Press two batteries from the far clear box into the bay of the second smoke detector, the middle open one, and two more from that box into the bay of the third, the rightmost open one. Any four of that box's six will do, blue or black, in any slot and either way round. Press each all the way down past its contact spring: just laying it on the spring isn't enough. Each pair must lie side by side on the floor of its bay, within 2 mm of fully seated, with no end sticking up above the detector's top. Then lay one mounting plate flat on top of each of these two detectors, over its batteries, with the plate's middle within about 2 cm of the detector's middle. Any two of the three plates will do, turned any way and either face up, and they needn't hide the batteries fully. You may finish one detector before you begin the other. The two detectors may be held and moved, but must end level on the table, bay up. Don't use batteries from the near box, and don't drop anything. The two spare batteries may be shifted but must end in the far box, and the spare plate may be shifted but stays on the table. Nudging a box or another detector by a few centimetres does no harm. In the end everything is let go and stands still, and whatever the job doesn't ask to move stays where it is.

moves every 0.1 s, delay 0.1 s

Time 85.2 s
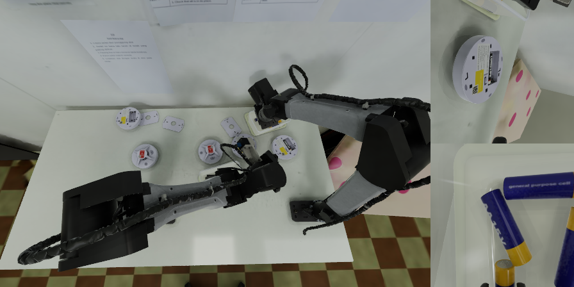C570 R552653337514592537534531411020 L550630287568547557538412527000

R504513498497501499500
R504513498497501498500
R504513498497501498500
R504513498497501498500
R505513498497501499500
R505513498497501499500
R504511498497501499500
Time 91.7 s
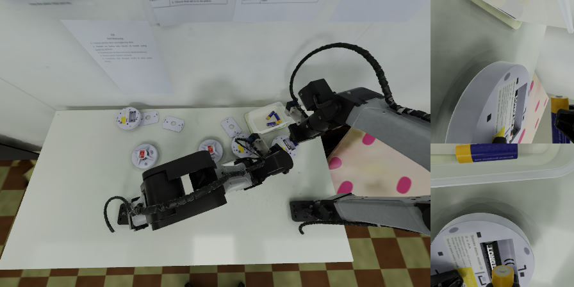C570 R574640307500600502594500534013 L564648299567548557539413528000

R498497499504489503490 L487530497496500510500
R497497501505493503490 L487530497496500510500
R497498502505495504490 L487530497497500509500
R497499502505497504490 L487529497497500509500
R497500503504498504490 L487530497496500510500
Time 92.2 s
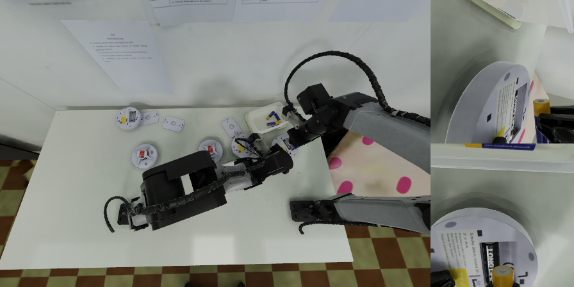C570 R574643306500600502590499543013 L564648299567548557539413528000

R496497503505498504490 L487531497496501510500
R496494503504498504490 L487531497496501510500
R496494502504499503490 L487530497496500510500
R496493502503499503490 L486530497497500510500
R496493502503499503490 L487530497497500510500
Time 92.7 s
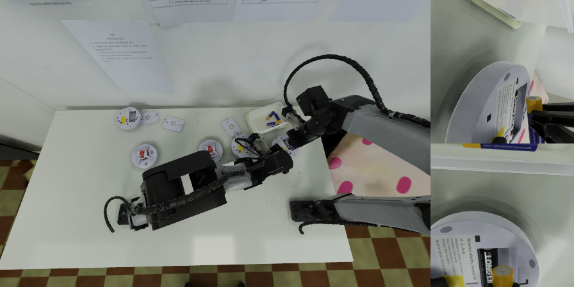C570 R574644306500600503590499543013 L564648299567548557539413528000

R496493501503499503490 L487530497497500510500
R496493501503499503490 L487531497496500510500
R496493501503499503490 L487531496496501510500
R496493501503499503490 L487531496496501510500
R496493502503499503490 L487530497496500510500
R496493501503499503490 L486531497497500510500
R497494501503499503490 L486530497497500510500
R497495500502499503490 L487530497496500510500
R497496500502499502490 L486531497496500510500
R498496500 L487531497496500510500
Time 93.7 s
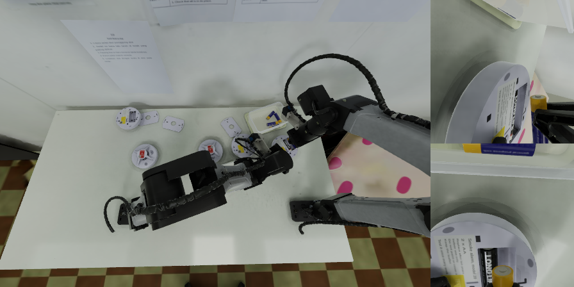C570 R574643307499600505590499543013 L564648299567548557539413528000

R498496500 L487530497496500510500
R498496500 L487530497496500510500
R497496500 L487530497497500510500
R497496500 L487530497497500509500
R498497500 L487530497497500509500
R498498500 L487531496496501510500
R498498500 L487531496496501510500
R498498500 L486531496496500510500
R498498500 L486530497496500510500
R498497500 L486531497496500510500
R498498500 L486531497496500510500
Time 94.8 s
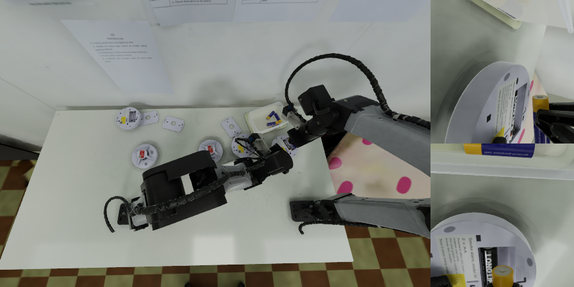C570 R574643307499600506590499544013 L564648299567548557539412528000

R498498500 L486530497496500510500
R499499499 L486530497497500510500
L486530497497500510500
R500503501 L486530497496500510500
R500506502 L486531497496500510500
R501508503 L486531497496500510500
R501509503 L487530497496500510500
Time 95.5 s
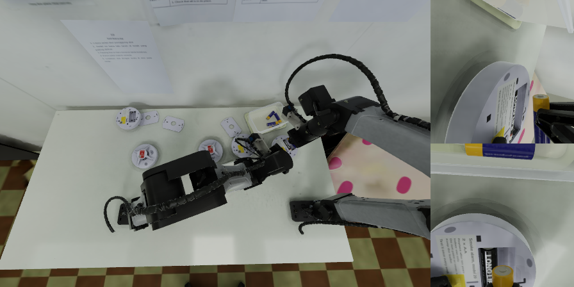C570 R574643307499600507590498544013 L564648299567548557539412528000

R501511504 L486530497496500510500
R500512503 L487530497496500510500
R499512503 L487530497497500510500
R499510502 L487530497497500510500
R500507501 L487530497496500510500
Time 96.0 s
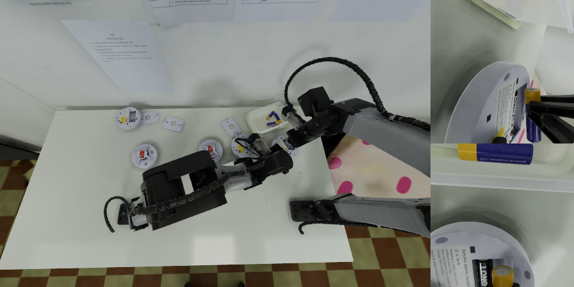C570 R574645308498600508590498544013 L564648299567548557539412528000

R500506500 L487530496496501510500
R500506499 L487530496496501510500
R500505499 L487530497497500510500
R500505499497501501490 L487529497497500510500
R500505499497501501490 L487529497497500510500
R500505499497500501490 L487530497496500510500
R500505499 L487530496496501510500
R500505499 L487529497496501509500
R500505499 L487530497497500510500
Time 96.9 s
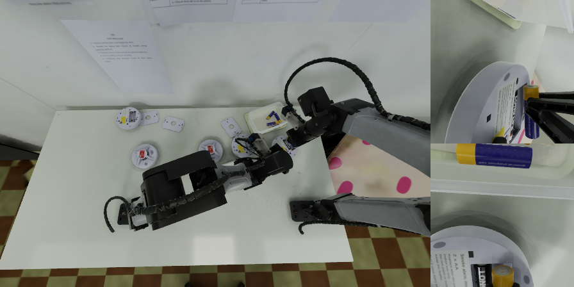C570 R574646308498600508589498545013 L564648299567548557539412528000

R500505499 L487530497497500510500
R499504499 L486530497497500510500
L487530497496500510500
L487531496496501510500
L487530496496501510500
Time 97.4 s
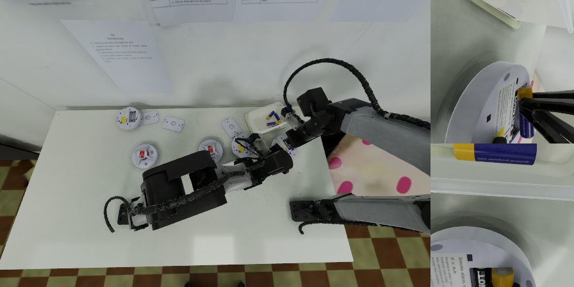C570 R574647308497600506590500545013 L564648299567548557539412528000

L487530496496500510500
R500500501500501500514 L486530497497500510500
R500500501500501500508 L487530497497500510500
R500499501500501500506 L487530497497500510500
L487530496496500510500
L487530496496501510500
L487530496496501510500
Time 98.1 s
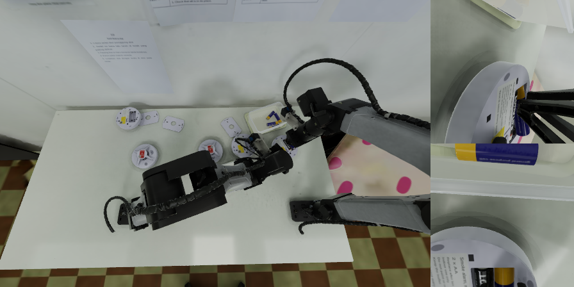C570 R574647308497600506590500545021 L564648299567548557539412528000

L487530496496500510500
R500490501 L486530497497500510500
R500481501 L487529497497500510500
R502478498500500502500 L487530497497500510500
R504480492500500504500 L487530496496500510500
R506482486499500505500 L487530496496501510500
R506482484499499506500 L487530496496501510500
R503487487499499505479 L487530497496500510500
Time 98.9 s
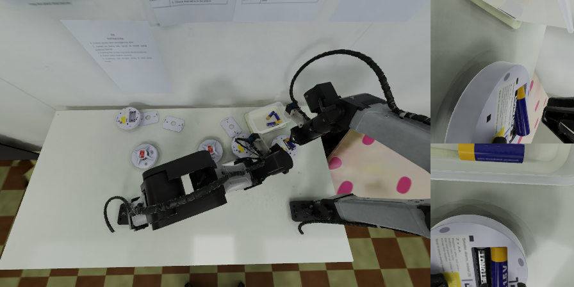C570 R576641308494600506590503543021 L564648299567548557539412528000

R501492490499498503479 L487529497497500510500
R499496493499498502494 L487529497497500510500
R498497495 L487529497497500510500
R499497496 L487529497496500510500
R499497497 L487530497496501510500
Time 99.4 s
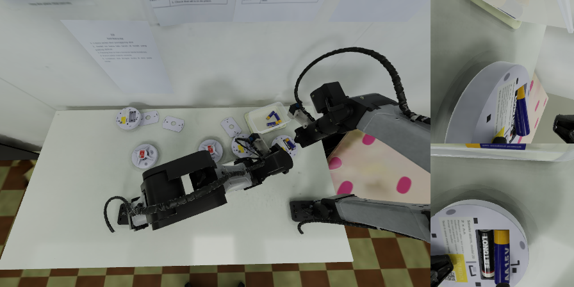C570 R576639306491600504590506543000 L564648299567548557539412528000

R499500497 L487530496496501510500
R500503497 L487529497497500510500
R500506497 L487529497497500510500
R500505496 L487529497497500510500
R500506497 L487530497496500510500
R499507498 L487529497496500510500
R499506498 L487529496496501510500
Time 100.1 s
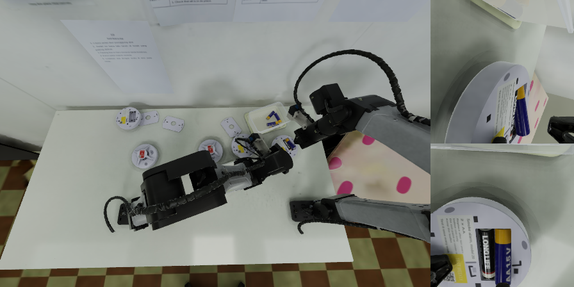C570 R576641305491600503590507543000 L564648299567548557539412528000

R499505498 L487530496496501510500
R499503499 L487530497497500510500
R499503498 L487529497497500510500
R500503497 L487529497497500510500
R500503497 L487530496496500510500
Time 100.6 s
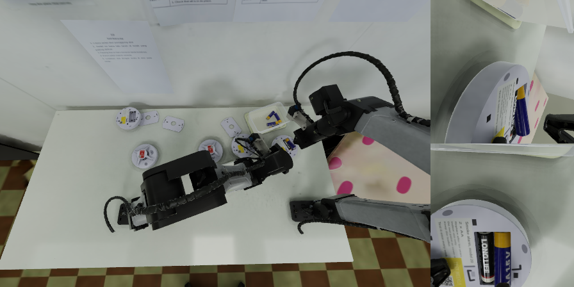C570 R576642305491600504590507543000 L564648299567548557539412528000

R500502497 L487530496496501510500
R500502497 L487530496496501510500
R499502497 L487529496496500510500
R500502497 L487530497497500510500
R500502497 L487529497497500510500
R500502497 L487529497497500510500
R500502497 L487530496496501510500
R500502497 L487530496496501510500
R499502498 L487529497496500510500
L487529497497500510500
L487529497497500510500
L487529497497500510500
L487530497496500510500
L487529496496501510500
R500504500 L487530496496500510500
R500508501 L487529497497500510500
